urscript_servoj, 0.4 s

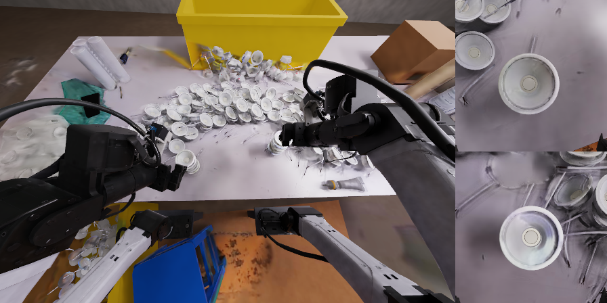R joints -1 65 62 -61 0 0, 263 -236 193, 45 -1 -89, -3 -100 0, 91. L joints -21 43 52 -67 0 -1, 177 164 195, 51 -19 -84, -34 -94 0, 91. Camera 52 -1 557, 41 -2 -91, -3 -100 1
servoj([-0.0231, 1.1343, 1.0842, -1.0638, 0.0077, 0.0073]) # right
rq_move(2) # right
servoj([-0.3681, 0.7483, 0.9052, -1.1637, -0.0039, -0.0160]) # left
rq_move(2) # left

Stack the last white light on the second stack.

servoj([-0.0233, 1.1160, 1.0953, -1.0777, 0.0075, 0.0073]) # right
rq_move(1) # right
rq_move(1) # left
